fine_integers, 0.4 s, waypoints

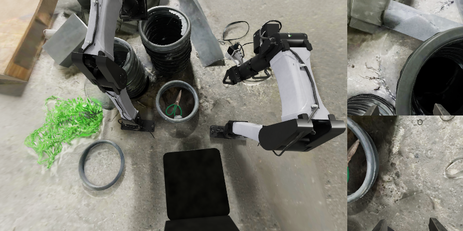R 231 -198 190, 9 29 -95, 50 -84 -21, 47. L 465 238 281, 54 5 -84, 9 -100 0, 60. Camera -72 14 717, 20 6 -98, 9 -100 -4
23141,-19819,18971,-27752,-7201,-2420,4689,46456,23771,28084,-29815,-1395,-8802,5997

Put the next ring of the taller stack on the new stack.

23139,-19809,18970,-27746,-7201,-2420,4778,46159,23887,23072,-29769,-1366,-8712,6008
